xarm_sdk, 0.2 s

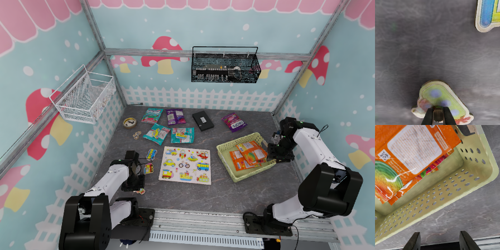R 261 -354 143, -2 0 -100, -17 -98 1, 43. L 125 316 16, -3 1 -100, 16 -99 -1, 11. Camera -117 55 833, 64 3 -77, 6 -100 1
right.set_servo_cartesian([260.8, -354.2, 143.4, 179.7, 1.0, -10.0])
right.set_gripper_position(391)
left.set_servo_cartesian([124.7, 316.4, 16.1, -179.5, 1.4, 8.9])
left.set_gripper_position(99)

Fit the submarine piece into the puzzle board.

right.set_servo_cartesian([260.7, -354.2, 143.3, 179.7, 1.0, -10.0])
right.set_gripper_position(401)
left.set_servo_cartesian([126.4, 301.0, 43.8, -179.3, 2.2, 2.7])
left.set_gripper_position(55)
